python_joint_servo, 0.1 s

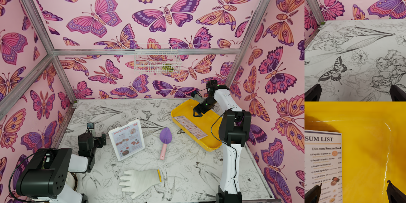R joints -5 134 123 -65 -12 -42, 514 -318 98, 24 19 -95, 62 -79 0, 88. L joints -2 90 18 48 -10 1, 374 319 86, 90 14 -41, 12 -99 -8, 91. Camera -130 25 852, 70 -4 -71, -4 -100 2
right.servo_j([-0.092, 2.343, 2.151, -1.138, -0.210, -0.737])
right.gripper.move(0.088)
left.servo_j([-0.028, 1.572, 0.317, 0.836, -0.167, 0.015])
left.gripper.move(0.091)

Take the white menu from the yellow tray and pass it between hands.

right.servo_j([-0.091, 2.301, 2.194, -1.218, -0.216, -0.720])
right.gripper.move(0.089)
